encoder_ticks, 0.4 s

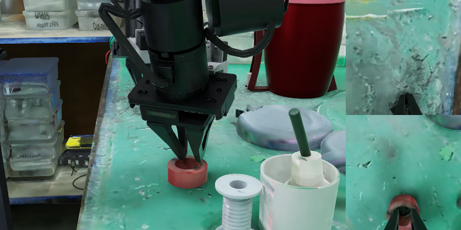R joints 3 127 99 -53 -15 -62, 457 -242 37, 13 28 -95, 91 -42 0, 17. L joints -29 130 97 -44 19 49, 395 36 16, 2 -38 -92, -99 -16 4, 6. Camera 420 -713 256, 3 94 -35, 100 -4 -1
2077,3495,3175,1447,1876,1348,17,1720,3524,3154,1547,2270,2611,6

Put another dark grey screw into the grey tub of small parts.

2077,3495,3175,1447,1876,1348,18,1720,3484,3168,1536,2268,2612,3
